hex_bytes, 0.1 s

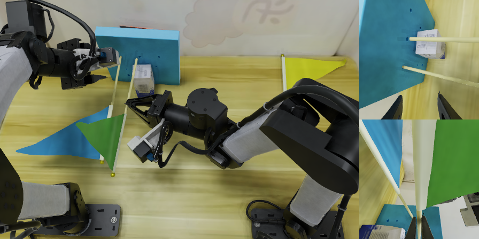R -115 577 320, -92 9 37, -8 -100 6, 5. L -199 572 418, 49 75 44, 11 45 -89, 42. Camera 720, -1 90 44, 100 2 0

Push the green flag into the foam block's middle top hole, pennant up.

7E9802802800800800FFF80080080080080080089F
